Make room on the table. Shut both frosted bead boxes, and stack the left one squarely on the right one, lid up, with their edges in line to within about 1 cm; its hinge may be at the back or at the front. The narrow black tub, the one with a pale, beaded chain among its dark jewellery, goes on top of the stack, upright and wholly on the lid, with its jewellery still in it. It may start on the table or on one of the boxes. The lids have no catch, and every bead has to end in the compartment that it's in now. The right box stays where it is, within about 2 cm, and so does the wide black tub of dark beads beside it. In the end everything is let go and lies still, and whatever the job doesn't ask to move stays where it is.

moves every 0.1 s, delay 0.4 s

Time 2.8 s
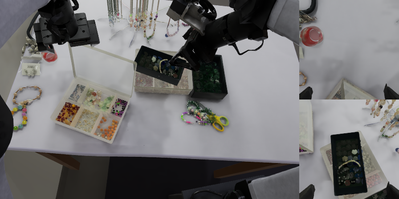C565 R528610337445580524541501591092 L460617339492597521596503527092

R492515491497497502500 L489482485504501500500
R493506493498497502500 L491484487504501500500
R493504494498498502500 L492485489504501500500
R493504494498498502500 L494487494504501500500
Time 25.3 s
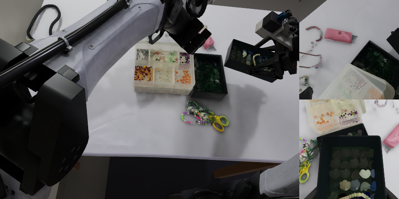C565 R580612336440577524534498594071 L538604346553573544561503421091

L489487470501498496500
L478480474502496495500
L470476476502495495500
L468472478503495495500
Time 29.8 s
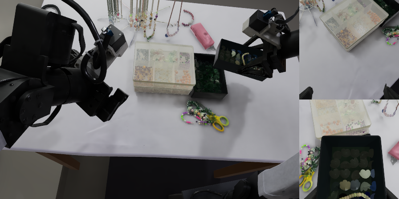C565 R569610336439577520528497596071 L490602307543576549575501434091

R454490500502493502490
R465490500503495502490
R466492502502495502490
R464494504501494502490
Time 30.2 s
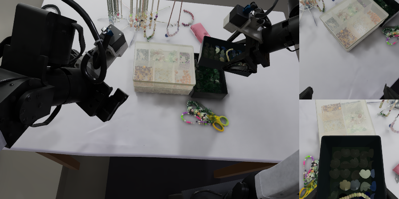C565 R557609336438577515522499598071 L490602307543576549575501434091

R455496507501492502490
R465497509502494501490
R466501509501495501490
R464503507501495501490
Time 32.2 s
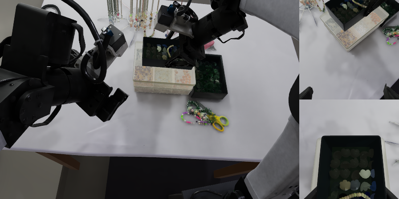C565 R523616341436577505504497600071 L490602307542576549575501434091

R498507496
R498507496
R498507496
R498505497
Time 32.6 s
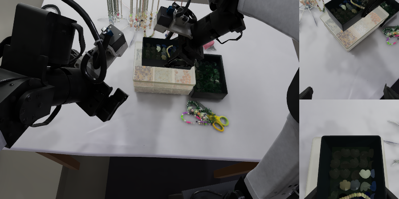C565 R522617342436576505504497600071 L490602307542576549575501434091

R498503498
R498502499
hold
hold
hold
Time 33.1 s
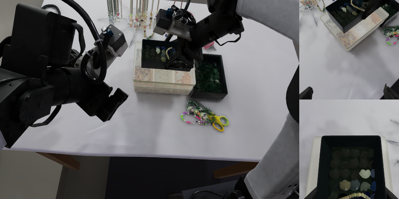C565 R522618341436577504504498600071 L490602307542576549575501434091

hold
R500501500
R500503500
R500503500501500500522
R500502500500500500522
R500501499500500500514
hold
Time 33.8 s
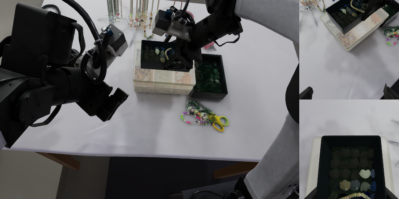C565 R522619341436577504504498600071 L490601307542576549575501434091

hold
hold
R500488500503499500500
R500477501507499501500
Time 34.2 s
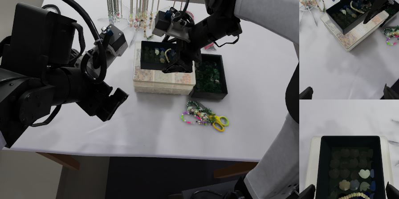C565 R522619341436577504504498600091 L490601307542576549575501434091

R500470501509500501500
R500464501511500502500
R500460501512500502500
R501461500511500502500
R512462492508505501500
R524462485505510500500
R532460479503515500500
R537460478502518500500
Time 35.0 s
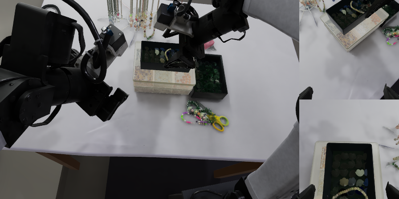C565 R522611341435575511504489599091 L490601307542576549575501434091

R530471482500515499500
R522481487499511499500
R516491492498508499500
R514494493498507499500
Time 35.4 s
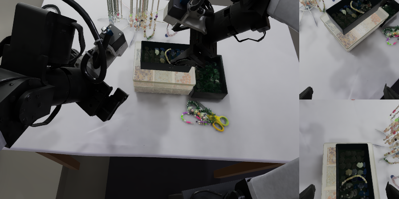C565 R528599335435573521514484598091 L490601307542576549575501434091

R514492493499507499500
R514489493500507499500
R514489493500506498500
R512491494500505498500
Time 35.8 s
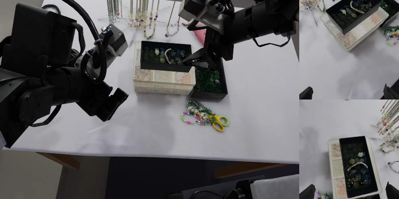C565 R532596332437574525522487597091 L490601307542576549575501434091

R510493497501504498500
R509493498501503499500
R508494498501503499500
R508493498502503499500
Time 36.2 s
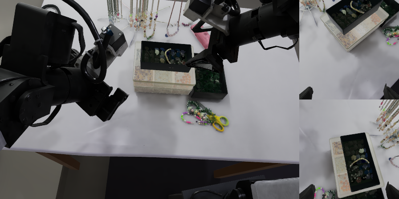C565 R534595330438574525526489596091 L490601307542576549575501434091

R507494498502503499500
R506495498
R504498499
R502500500
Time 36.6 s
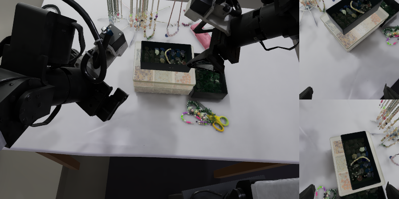C565 R535594330439574526527489596091 L490601307542576549575501434091

hold
hold
hold
hold
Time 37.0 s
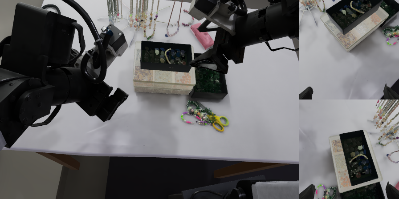C565 R536593329440575528529487595091 L490601307542576549575501434091

hold
hold
hold
hold
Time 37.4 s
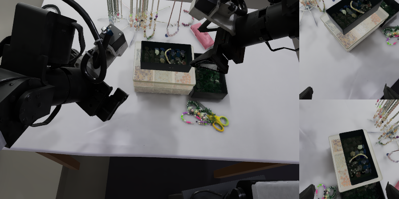C565 R536593329440575528529487595091 L490601307542576549575501434091

hold
hold
hold
hold
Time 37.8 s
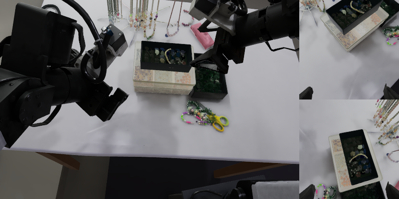C565 R536593329440575528529487595091 L490601307542576549575501434091

hold
hold
hold
hold
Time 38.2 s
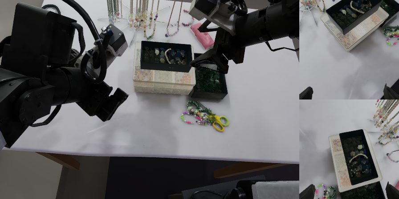C565 R536593329440575528529487595091 L490601307542576549575501434091

done
